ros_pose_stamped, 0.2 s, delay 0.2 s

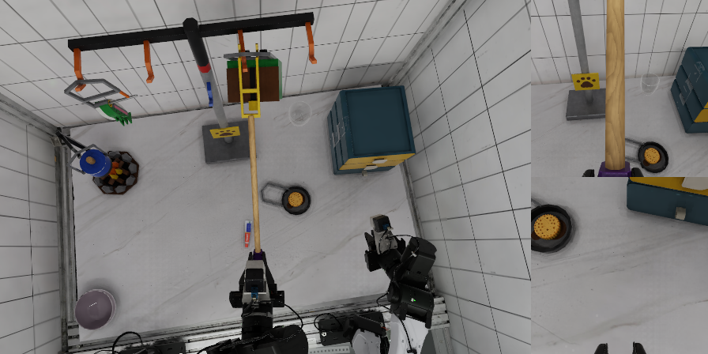R 268 -363 192, 63 12 -77, 18 -98 -1, 17. L 259 -57 428, 91 -13 -39, -12 -99 4, 20. Camera 283 -74 1164, 19 -3 -98, -14 -99 0
right_pose: {position: {x: 0.2681, y: -0.3634, z: 0.1921}, orientation: {x: -0.937, y: -0.081, z: -0.337, w: 0.036}}
right_gripper: {position: 0.0166}
left_pose: {position: {x: 0.2588, y: -0.0575, z: 0.4281}, orientation: {x: 0.832, y: -0.042, z: 0.552, w: 0.050}}
left_gripper: {position: 0.0199}

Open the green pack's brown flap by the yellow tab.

right_pose: {position: {x: 0.2682, y: -0.3635, z: 0.1921}, orientation: {x: -0.938, y: -0.080, z: -0.337, w: 0.035}}
right_gripper: {position: 0.0171}
left_pose: {position: {x: 0.2598, y: -0.0538, z: 0.4338}, orientation: {x: 0.826, y: -0.035, z: 0.561, w: 0.049}}
left_gripper: {position: 0.0091}
